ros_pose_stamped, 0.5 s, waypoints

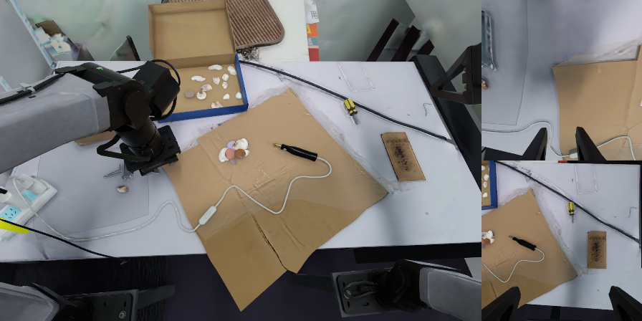R 276 -351 316, 47 2 -88, 1 -100 -2, 92. L 288 151 79, 2 -2 -100, 38 -92 3, 30. Camera 61 7 564, 42 -6 -90, -7 -100 3
right_pose: {position: {x: 0.2762, y: -0.3506, z: 0.3161}, orientation: {x: -0.970, y: -0.004, z: -0.242, w: 0.009}}
right_gripper: {position: 0.0920}
left_pose: {position: {x: 0.2881, y: 0.1514, z: 0.0792}, orientation: {x: 0.980, y: 0.196, z: 0.010, w: 0.011}}
left_gripper: {position: 0.0305}

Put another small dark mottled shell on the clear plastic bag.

right_pose: {position: {x: 0.2761, y: -0.3505, z: 0.3163}, orientation: {x: -0.970, y: -0.004, z: -0.242, w: 0.009}}
left_pose: {position: {x: 0.3167, y: -0.0059, z: 0.0710}, orientation: {x: 0.985, y: 0.174, z: -0.001, w: 0.004}}
left_gripper: {position: 0.0293}
